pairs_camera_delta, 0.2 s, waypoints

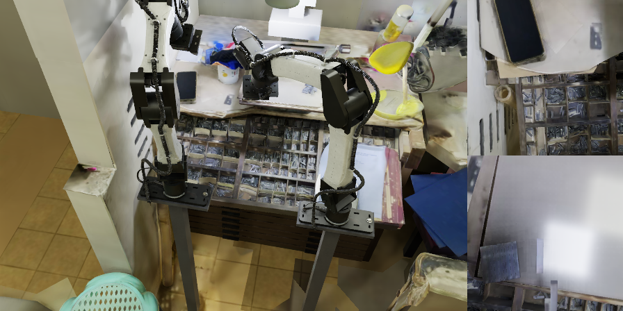R 78 -184 1336, 1 19 98, 100 -1 -1, 5. L -153 -302 1235, 10 25 96, 98 17 -15, 94. Camera 1020, 0 -67 -74

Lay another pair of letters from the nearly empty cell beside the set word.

R: position x=+2 y=-14 z=+4 rotation rx=+3.3 ry=+0.5 rz=+0.4 grip=-3 | L: position x=+0 y=+0 z=+0
